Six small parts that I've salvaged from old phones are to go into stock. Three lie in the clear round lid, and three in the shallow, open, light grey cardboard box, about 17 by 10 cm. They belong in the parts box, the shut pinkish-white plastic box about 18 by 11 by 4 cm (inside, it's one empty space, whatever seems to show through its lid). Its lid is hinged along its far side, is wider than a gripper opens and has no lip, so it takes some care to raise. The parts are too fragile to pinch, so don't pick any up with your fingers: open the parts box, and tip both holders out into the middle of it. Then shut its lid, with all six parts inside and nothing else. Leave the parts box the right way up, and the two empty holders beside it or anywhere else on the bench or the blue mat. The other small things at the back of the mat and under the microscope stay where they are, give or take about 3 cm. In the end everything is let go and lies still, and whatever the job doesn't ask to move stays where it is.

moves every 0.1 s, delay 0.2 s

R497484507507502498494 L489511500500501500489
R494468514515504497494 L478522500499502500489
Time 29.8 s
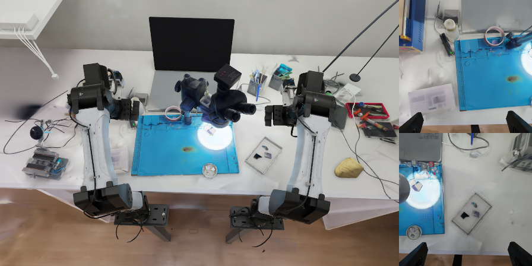C559 R575657362500588548600501498095 L434654365500588548600503495095

R485446518523504496488 L462537493495501499477
R477429518529504496491 L454541488494501498482
R464426510529502498486 L449542485493501496473
R457431503526502499491 L447544485491502495482
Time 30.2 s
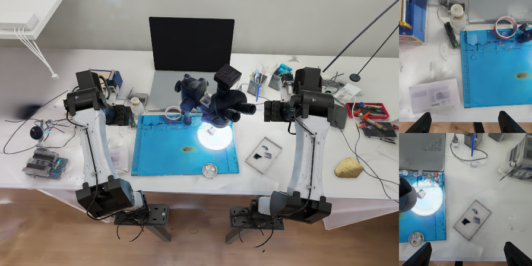C559 R571650365502582557600499498083 L425663362499591541600502499072

R445448496519499501486 L447546485490502494473
R439462492514498503491 L448548482491503493482
R435479488508496504486 L450549479492503493474
R433491486504495504491 L450549477493503493482
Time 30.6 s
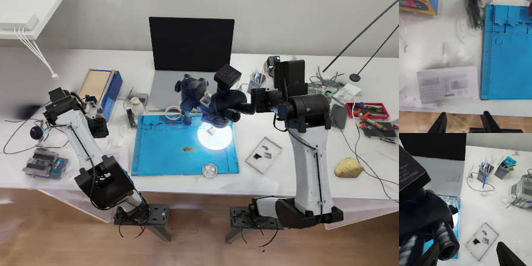C559 R548628365494564576600498510063 L403680355503596527600495506033

R432503486500495505486 L452550476495503493475
R431509485499495506491 L452550475495502493484
R432517487497496508487 L456549474496502494500
R432523490496496510491 L458548475497501494500
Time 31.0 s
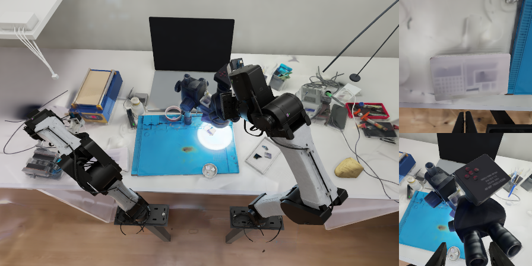C559 R521629359479564574597501526046 L385697346510598518599488511000

R432531496494498511487 L466537479498501496500
R429536500492498513492 L473528483499501497500
R429540503491498514488 L483513492
R429544504490497516492 L490502499
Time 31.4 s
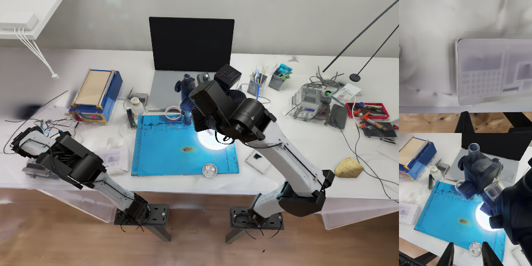C559 R499640355470569566594509533030 L374712338517598514597481514000

R430547505490496518489 L495497502
R430548505490496519493 L498496502
R429548504490495520490 L499497501
R429547503491495521493 L500497501
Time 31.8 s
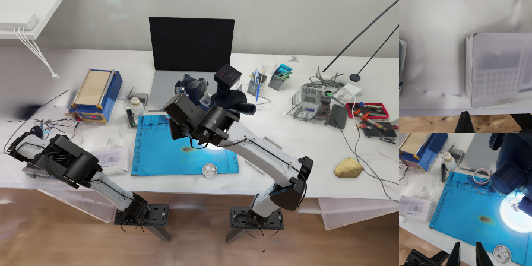C559 R481659356462574556592521534016 L372713337515598514598483513000

R430548501491494522492 L500498500
R430549500491494522500 L502499500
R430548499491494523495 L504500499
R430547498492494524500 L503500499
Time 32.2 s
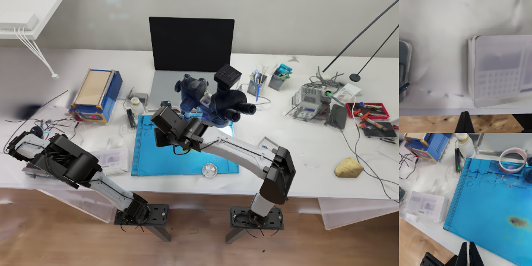C559 R464680356451574545587537534001 L371713338515598515598484511000

R432548497492493524500 L502500500
R433547496492493525500
R439548495492494523500
R445550494493494521500
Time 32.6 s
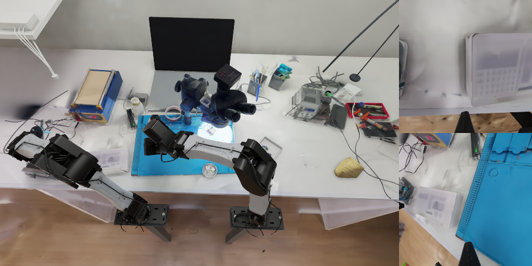C559 R447702356438570534578553533000 L371713337516598514598482511000

R458542493494495517500
R467534493495496514500
R478514495498497511500
R484499497500498509500
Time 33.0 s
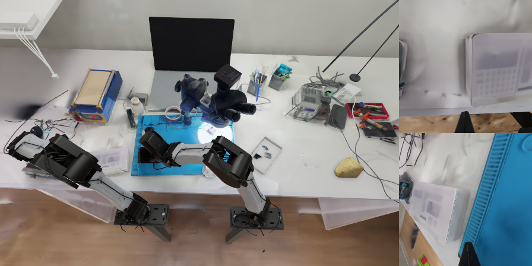C559 R436722354429566526571564530000 L372713338516598514598482511000

R489493497501498507500
R492495497501498505500
R494498496500499504500
R495499496500499503500
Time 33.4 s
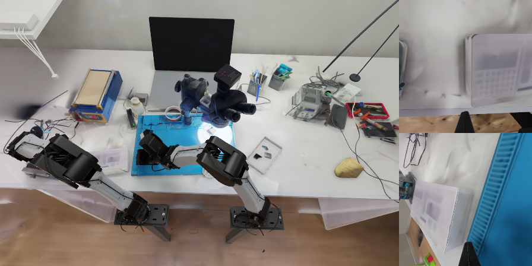C559 R433722354426562525567568530000 L372713338516598515598482511000

R496500497
R498501498
R499503499
R500504500
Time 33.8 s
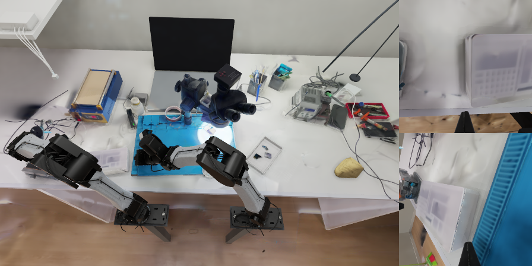C559 R431721353423559525564570531000 L372713338516598515598482511000

R501504500
R501503500
hold
hold
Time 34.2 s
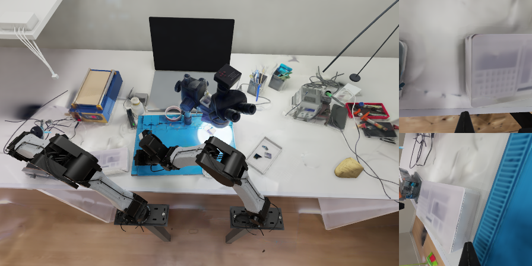C559 R431722353423559525564570531000 L372713338516598515598482511000

hold
R493510498 L500511500
R486518496 L500522501500499499500
R481520495 L502533501
R479512497501500502500 L504539500
R479496502503501504500 L504535501
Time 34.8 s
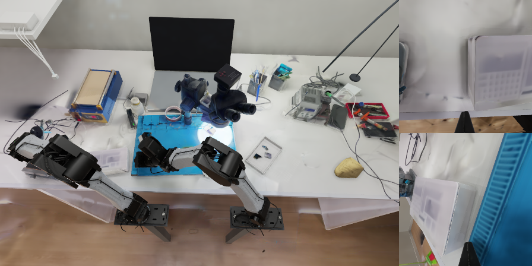C559 R430730351425563522566569530000 L371717338517597515598482512000

R482496502502501503500 L503530503
R488495504502502502500 L504519504
R493494506502502502500 L507511504
R495492507502502502500 L509504503
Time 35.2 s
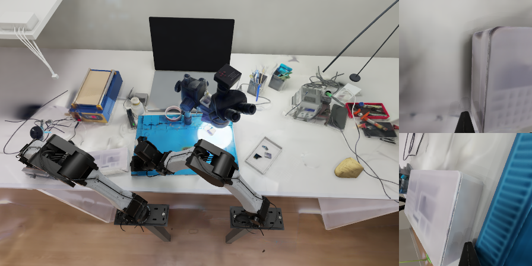C559 R425731349423561521564570531000 L372727337518597514597481513000

R495491507502502502500 L512501504
R495491507502502502500 L510499504
R495491507502502502500 L508497503
R496493507502502501500 L505494502
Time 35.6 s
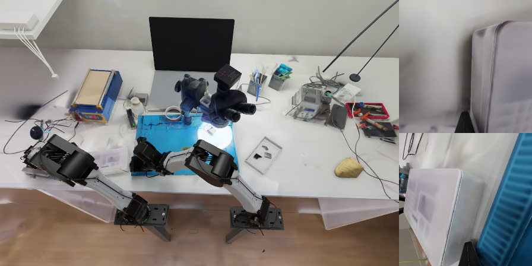C559 R425731349423560521564570531000 L374729338518597514597480513000

R498495505 L505494502
R499497503 L506494502
R499498502 L506494502
L506494501
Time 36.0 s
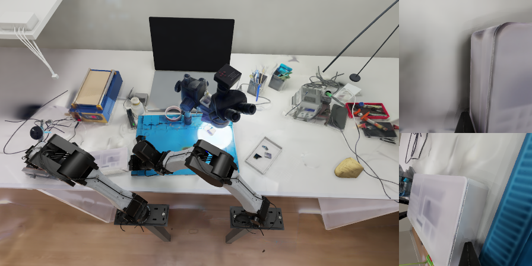C559 R424729351423559524564570531000 L374729338517597515597481513000

L506496501
L506498500
L506500499
L506501499
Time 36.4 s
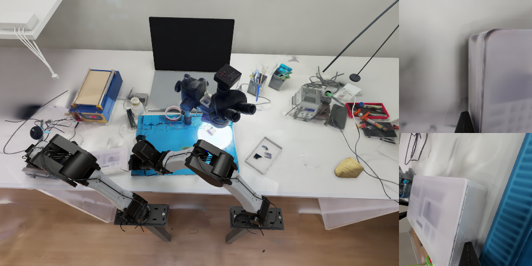C559 R424729351424560524564570531000 L374728338515598515598483513000

L505501499
L505501499
L505501499
L505501499
L505501499
L504501499
L504501499
L503500499
R499499498 L503500499
L503500499
R499499498 L503500499
R499499498 L503501499
R499499498 L503500499
L502500499
L503495500
L503490501
L503485502
R499499498 L502480503
R498499497 L500476505
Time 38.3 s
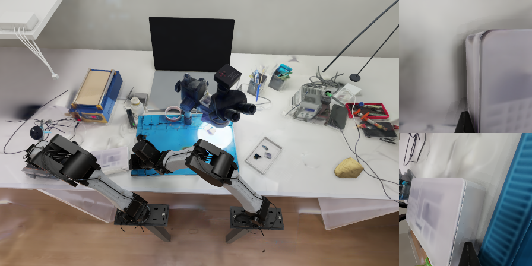C559 R424729352424560525565569531000 L375727338517598514597481513000

R498498497 L500475506
R498498497 L500480506503499496500
R498499496 L501485506505498492500
R498498496 L502489507508498488500
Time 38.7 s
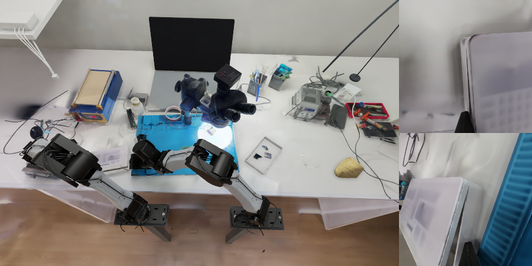C559 R425729352424560526565569530000 L376722338518598513597481513000

R498498497 L502494506510498485500
R498498497 L503498506511498483500
R498498497 L503498506511499483500
R498498497 L503496507512499483500
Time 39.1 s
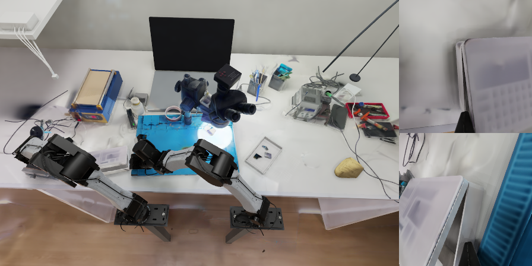C559 R425729352424560525565569530000 L376720339528594519594469515000

R498499497 L503495507512498484500
R498499497 L503495507513498484500
R498499497 L504495506513498484500
R498499497 L504495507513498483500
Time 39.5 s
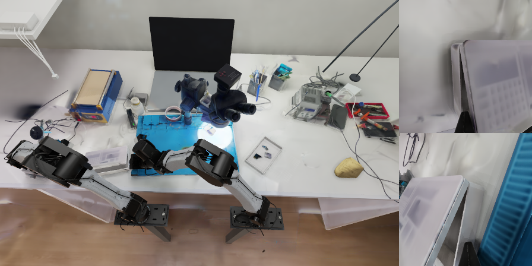C559 R425729352424560525565569531000 L376720339541587527588454515000

R498499498 L504495506512497483500
R499499498 L505489504514495487500
L506484502515493491500
L503477506517490494500
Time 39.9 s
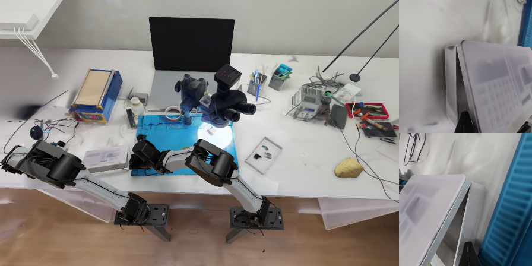C559 R424729352424560525565570531000 L377719341552577538579440513000

L499473511518488496500
R503502503 L492469520519487499500
R506505507500503498500 L483469525520486503500
R508506510500504497500 L479474531516488505500
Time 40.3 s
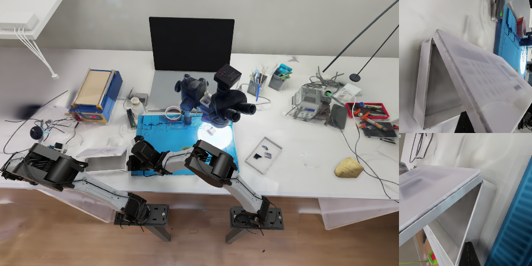C559 R421727349421557522561572533000 L382713343557563553568427513000

R509507510500504496500 L477478535513490506500
R508507508500503496500 L476484539508494508500
R507507505500503497500 L472488543506497511500
R507507505500503497500 L468491532505498513500
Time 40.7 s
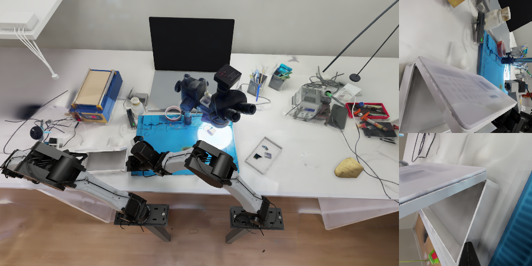C559 R421727349421557522561572533000 L383707352556553564561421513000

R506506505500502497500 L466496519504498512500
R505506503500502497500 L467501500503498510500
R504505501 L468503487503498509500
R502503500 L473505486502498509500
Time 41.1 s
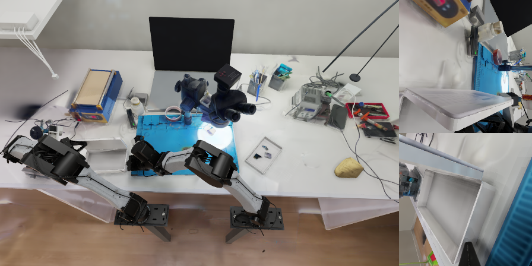C559 R423728350422558524563571532000 L380702360554554564564424511000

R501502499 L476506490502499510500
L479507496502500511500
L479508498502501511500
L479508499502501511500
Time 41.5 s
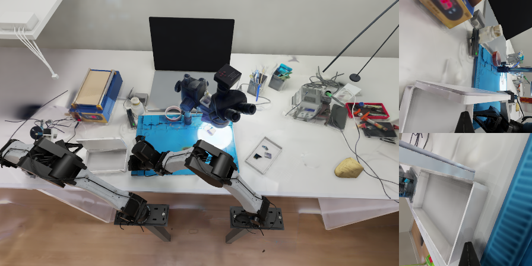C559 R423729350423559524564570532000 L378701357553553566561422513000

L479508499502501512500
L482509499502501510500
L486509498501501508500
L489508498501500506500
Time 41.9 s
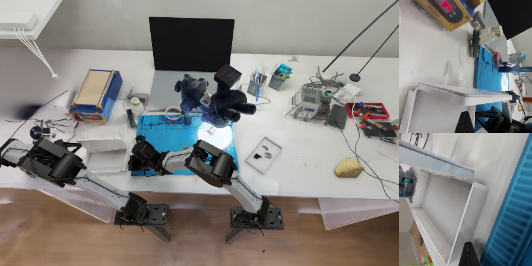C559 R423729350423559524564570532000 L376701357552554566565425511000

L493505499500500504500
L497502500
hold
hold
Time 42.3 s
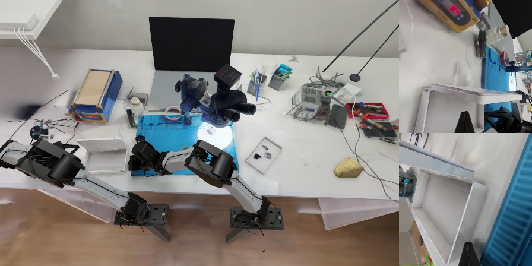C559 R423729350423559524564570532000 L373704357549556566569428510000

hold
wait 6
R509495498 L497495494502499504514
R518491497500501499500 L494491487503498508509
R535484498501504496514 L506488490507498516512
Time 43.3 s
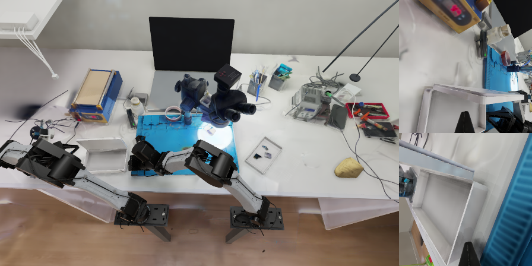C559 R424730350424560524564570532000 L373704357549557566569429510002

R548476501501507493506 L519484495510498524500
R567476506502512489505 L547479500514503529513
R579476511504516487500 L560476505517507532510
R586477512505518487506 L571472505518515529517
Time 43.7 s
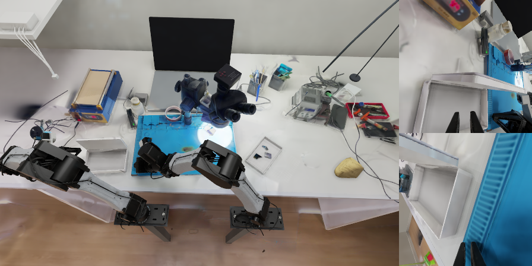C559 R437727348428564527570566529004 L380702352540559570578438509018

R587479511506519487505 L573468503519522525512
R588484511505520486507 L569464506519530521517
R589490511505520486500 L570465508517535516511
R591494510505521485506 L577477513516541511517
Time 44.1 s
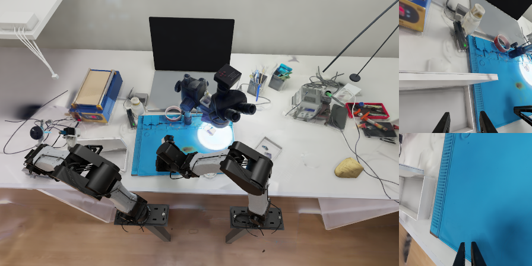C559 R464721349443571540582555519011 L403693352538559571590460485039

R593497508505521485500 L581487515515543508512
R593498507504521484506 L583499514515544506516
R593500506504521484500 L584509511514543505510
R593501506504521483506 L583519503513541503515
